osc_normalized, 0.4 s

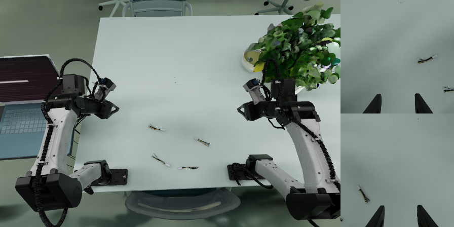R 226 -282 211, 51 29 -81, 37 -92 -9, 43. L 257 270 204, 41 -44 -80, -59 -80 14, 43. Camera -127 43 858, 46 -2 -89, -4 -100 0

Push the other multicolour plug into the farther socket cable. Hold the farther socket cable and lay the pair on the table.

[-0.086, 0.188, -0.181, 0.066, -0.070, 0.198, 0.11, -0.023, -0.194, -0.160, -0.087, -0.088, -0.300, 0.09]
